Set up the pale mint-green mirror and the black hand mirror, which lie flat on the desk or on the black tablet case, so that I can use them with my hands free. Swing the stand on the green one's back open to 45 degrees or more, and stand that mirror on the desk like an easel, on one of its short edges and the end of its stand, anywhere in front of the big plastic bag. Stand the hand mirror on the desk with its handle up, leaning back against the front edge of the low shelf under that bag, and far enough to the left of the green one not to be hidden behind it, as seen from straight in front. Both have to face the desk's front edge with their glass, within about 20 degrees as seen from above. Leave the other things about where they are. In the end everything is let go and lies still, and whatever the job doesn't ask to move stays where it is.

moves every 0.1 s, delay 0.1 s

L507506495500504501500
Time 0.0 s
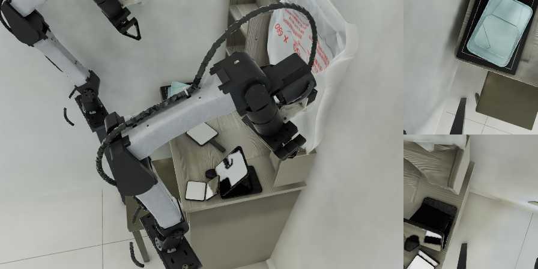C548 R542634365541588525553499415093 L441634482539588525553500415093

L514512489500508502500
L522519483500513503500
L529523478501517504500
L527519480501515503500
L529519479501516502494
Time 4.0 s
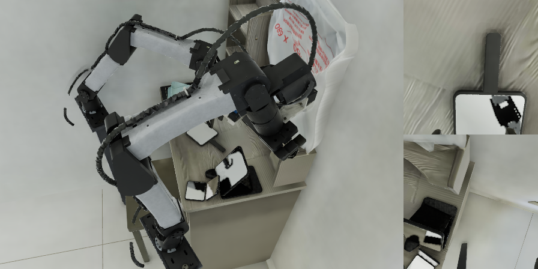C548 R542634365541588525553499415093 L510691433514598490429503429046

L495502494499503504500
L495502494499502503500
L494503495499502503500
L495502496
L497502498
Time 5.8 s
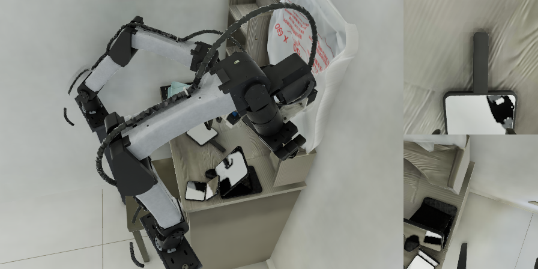C548 R542634365541588525553499415093 L508692431511599488427500431046

L499536489
L501535490
L501530492
L502521495
L501518496
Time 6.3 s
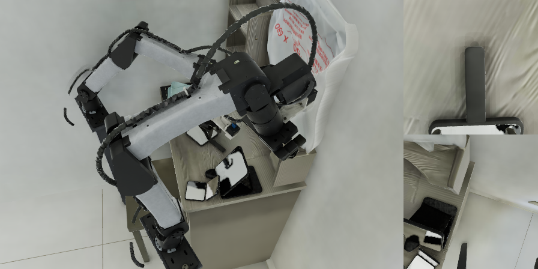C548 R542634365541588525553499415093 L509702428510599488426500432046

L500517497
L498519497
L497520497
L497520498
L497519498
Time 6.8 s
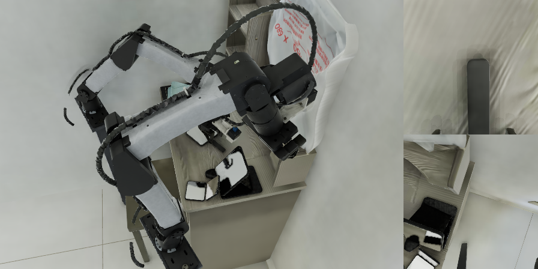C548 R542634365541588525553499415093 L510705427512599488426500432046

L497518498
L497514499
L496512499
L495510499
L495510500501498502500
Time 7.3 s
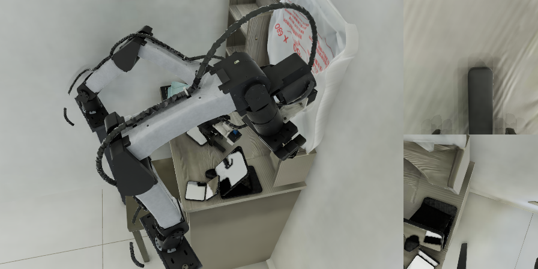C548 R542634365541588525553499415093 L510707426512598488426500432046

L494510500501498502500
L494510500501498502500
L495507500
L499503499
L499503500
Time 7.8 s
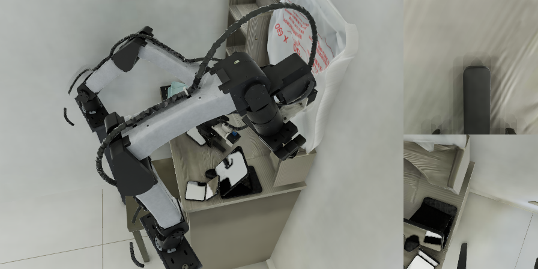C548 R542634365541588525553499415093 L509709426511599488428500431046

L499503500
L499503500
L499503500
L499503500
L499503500
L499503500
L499503500
L499503500
L499503500500500501460
L499503500500500501460
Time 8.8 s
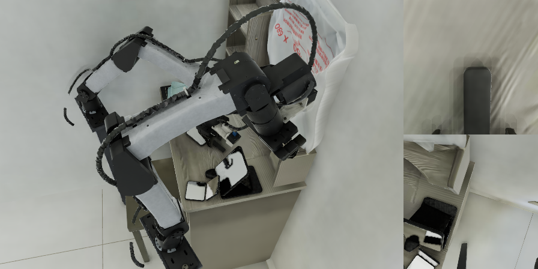C548 R542634365541588525553499415093 L510709426512599489428501431024

L498503500500500501476
L498503502500500501484
L498503502500500501484
L498503502500500501484
L498503502
L498503502
L498503502
L498503502
L498503502
L498503502
L498503502
L498503502
L498503502
L498503502
L498503502
L498503502
L498503502
L498491502
L498479502
L499459502
L501439502500499499490
L507432505497495491490
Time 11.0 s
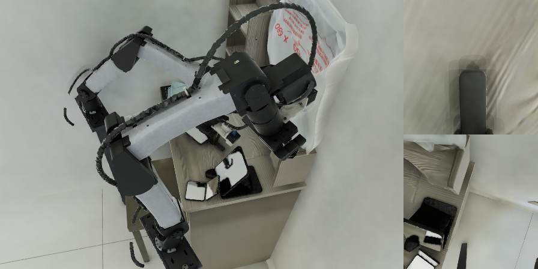C548 R542634365541588525553499415093 L509704426510599489428500431017

L506437510495490485490
L505448516494487481490
L515451516493485475490
L526455515492484470490
L532459517492482468490
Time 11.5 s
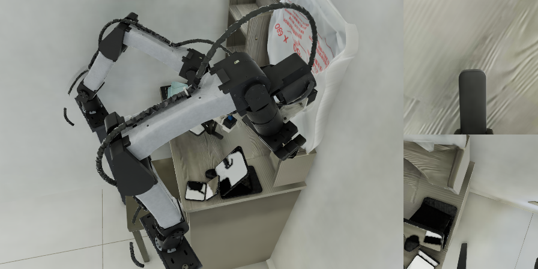C548 R542634365541588525553499415093 L506695428524596486436505423017

L535459518491482467490
L537456517491482466490
L538452516491482465490
L538450516491481464490
L538448517491481464490
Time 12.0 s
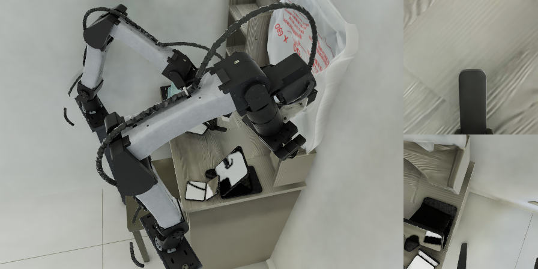C548 R542634365541588525553499415093 L510696433550586487454514412017

L538447519491481463490
L538445519490481463490
L537443521490481463490
L536444521490480463490
L533446522491480463490
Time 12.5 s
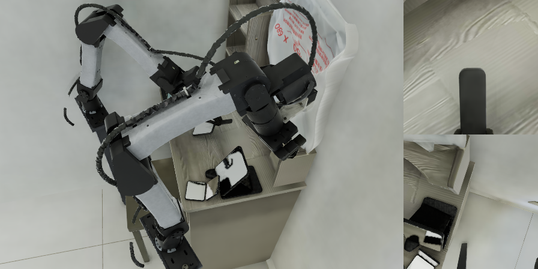C548 R542634365541588525553499415093 L516693437574567493476517404017

L530447523491480464490
L528449523491480464490
L527451523491481465490
L526454521492482467490
L522457519493485472490
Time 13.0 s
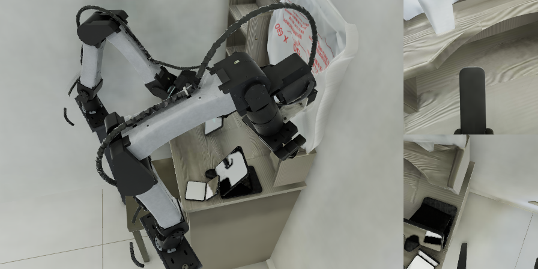C548 R542634365541588525553499415093 L522687443591542505500514401017

L518460517494486475490
L515461517494487477490
L514462516494487477490
L512464513495490480490
L511465512495490481490
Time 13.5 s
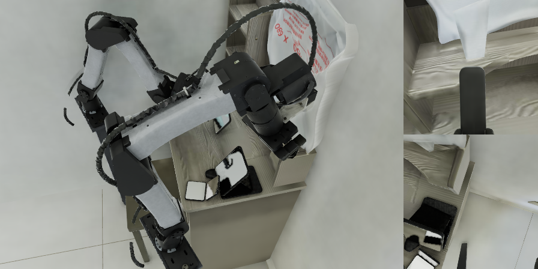C548 R542634365541588525553499415093 L525685448595526516514509401017

L510465512495490481490
L509467510495492483490
L507468507496494486490
L506468505497496488490
L506469504497497489490
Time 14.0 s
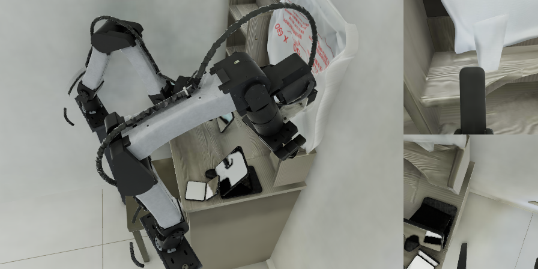C548 R542634365541588525553499415093 L526683450596519521520506402017

L506471503497497490490
L506472503497497490490
L505474503498498491490
L505478502498499493490
L504482501499499495490
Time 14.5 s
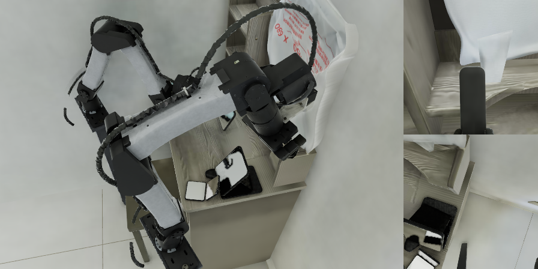C548 R542634365541588525553499415093 L527680450596514522522503403017

L503486500499500497490
L502491501
L500494501
L500495501
L500496500
